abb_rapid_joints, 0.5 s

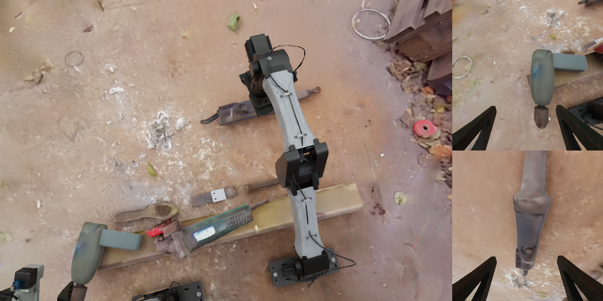R joints 2 143 147 -84 0 83, 514 -182 128, 18 0 -98, -97 -17 -18, 91. L joints 88 84 78 -90 40 111, 115 415 224, 63 -11 -76, -31 -94 -12, 91. Camera 99 10 949, 31 -7 -95, -23 -97 0
T_ROB_R: MoveAbsJ [2.0,142.9,147.2,-83.8,0.4,82.5], vmax, fine, tool0;
T_ROB_R: g_MoveTo 91.3;
T_ROB_L: MoveAbsJ [88.2,83.7,77.6,-90.5,39.7,111.0], vmax, fine, tool0;
T_ROB_L: g_MoveTo 91.3;

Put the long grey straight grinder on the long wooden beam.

T_ROB_R: MoveAbsJ [1.6,143.1,146.0,-83.1,2.2,85.9], vmax, fine, tool0;
T_ROB_R: g_MoveTo 91.8;
T_ROB_L: g_MoveTo 92.2;
